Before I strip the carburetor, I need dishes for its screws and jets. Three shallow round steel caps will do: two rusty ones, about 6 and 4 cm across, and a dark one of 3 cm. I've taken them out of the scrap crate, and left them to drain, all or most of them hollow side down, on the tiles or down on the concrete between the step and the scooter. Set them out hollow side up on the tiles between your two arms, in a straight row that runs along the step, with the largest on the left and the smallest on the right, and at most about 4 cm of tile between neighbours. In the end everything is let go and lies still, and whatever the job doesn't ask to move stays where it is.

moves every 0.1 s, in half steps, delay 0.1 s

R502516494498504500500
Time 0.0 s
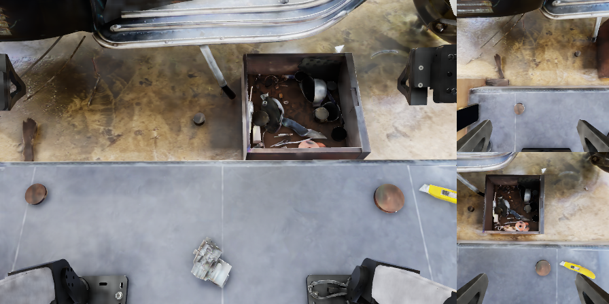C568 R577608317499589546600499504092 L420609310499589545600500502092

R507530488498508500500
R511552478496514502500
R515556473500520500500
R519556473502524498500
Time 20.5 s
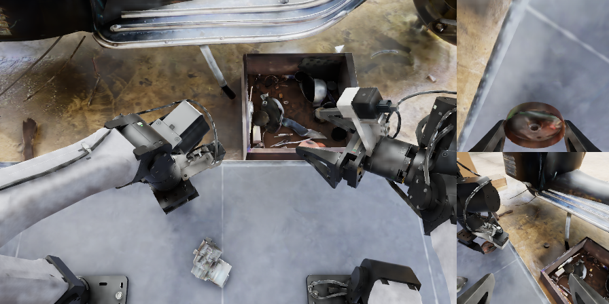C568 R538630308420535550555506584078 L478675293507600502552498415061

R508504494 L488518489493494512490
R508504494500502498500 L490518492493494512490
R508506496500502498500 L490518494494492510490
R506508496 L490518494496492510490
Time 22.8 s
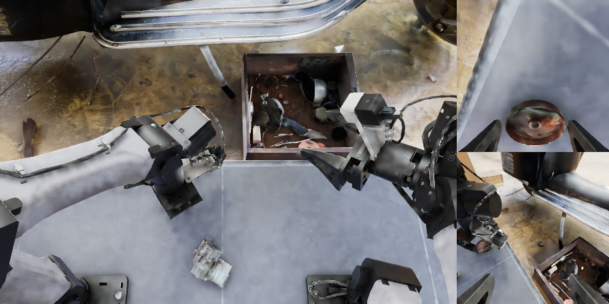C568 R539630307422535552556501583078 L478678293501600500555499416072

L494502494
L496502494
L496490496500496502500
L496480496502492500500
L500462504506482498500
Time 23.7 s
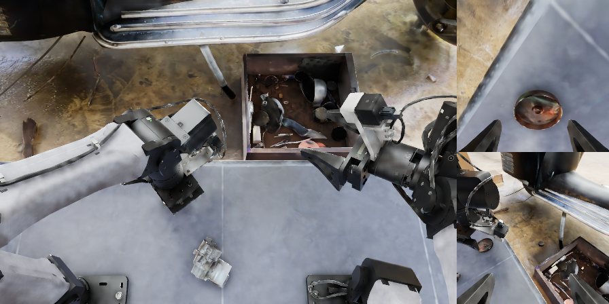C568 R539630307422535552556501583078 L478672294500600504566502425072

L504488552518446495500
L505496560520444495500
L511502571522442495500
L514506579522442493500
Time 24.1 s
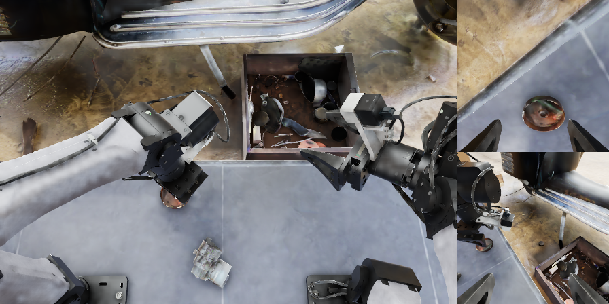C568 R539630307422535552556501583078 L478670299498599510584507446072

L518508583524442493500
L518506587526442491500
L518506587528442491500
L518506587530440491500
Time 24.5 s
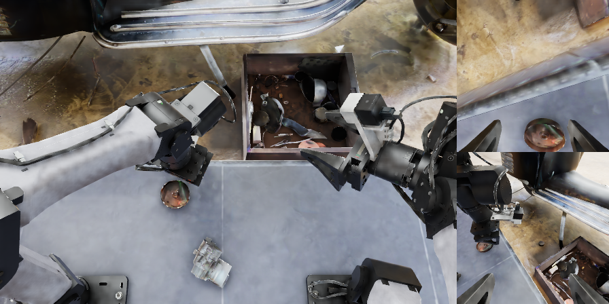C568 R539630307422535552556501583078 L480672308494598516595511470072

L516506587530440491500
L516504589530440491500
L514504589530440491500
L512512591530442491500
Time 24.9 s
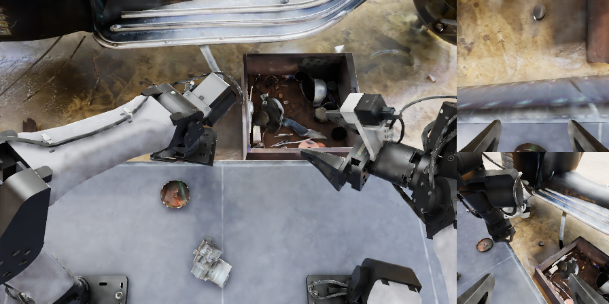C568 R539630307422535552556501583078 L482673317489597524599512498072

L510520591528444491500
L506538592526450493500
L504552594524456493500
L502548582522466493500
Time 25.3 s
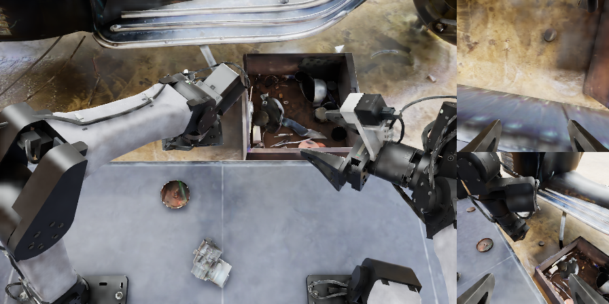C568 R539630307422535552556501583078 L483678326484595528597510522072

L502552580520472493494
L504556582520476493495
L506564590522478495500
L503552572518484495500
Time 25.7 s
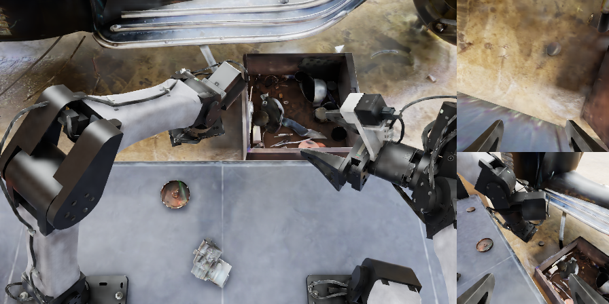C568 R539630307422535552556501583078 L483688334481594529594509534068

L501552572518484495500
L501554576518482495500
L502562584520482495500
L497556570516484497500
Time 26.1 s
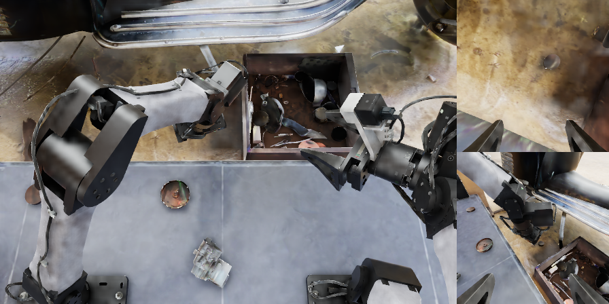C568 R539630307422535552556501583078 L484696341480593531592507540068

L495548560516486499495
L497538558516488497495
L499532556516488497500
L496532548514490499500
